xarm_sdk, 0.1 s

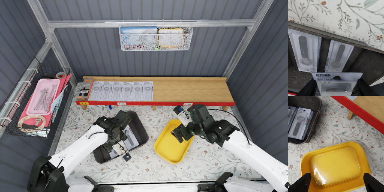R 255 -121 193, 47 39 -79, 63 -77 0, 87. L 212 201 120, 16 10 -98, -65 76 -3, 68. Camera -107 54 902, 62 -1 -78, -2 -100 -1
right.set_servo_cartesian([255.0, -120.9, 193.5, -179.7, -37.4, 39.0])
right.set_gripper_position(793)
left.set_servo_cartesian([211.6, 201.4, 119.6, -178.4, 11.0, -139.3])
left.set_gripper_position(618)

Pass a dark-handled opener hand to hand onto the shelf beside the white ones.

right.set_servo_cartesian([255.0, -121.0, 193.3, -179.7, -37.5, 39.0])
right.set_gripper_position(796)
left.set_servo_cartesian([216.7, 194.0, 135.9, -177.1, 8.2, -124.6])
left.set_gripper_position(498)
